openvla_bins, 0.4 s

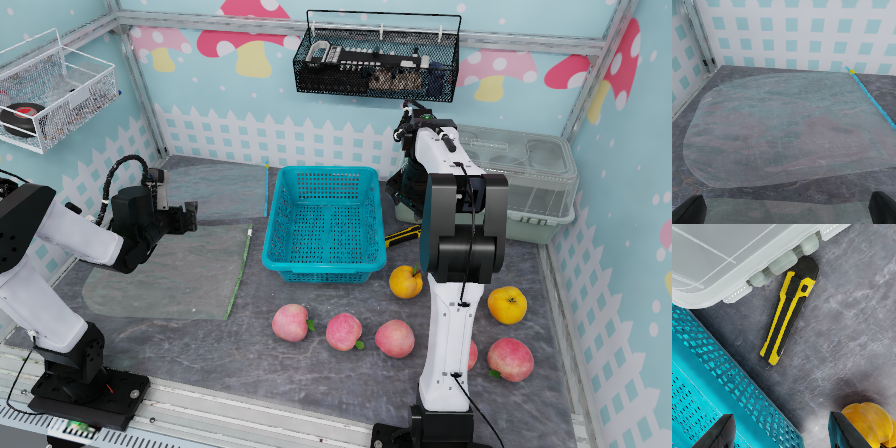R 162 -33 905, 0 48 88, 71 61 -34, 57. L -379 -44 955, 4 -42 91, 100 3 -2, 94. Camera 744, 0 -73 -69

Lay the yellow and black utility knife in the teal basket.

127 135 146 123 151 177 154 128 128 128 128 128 128 255
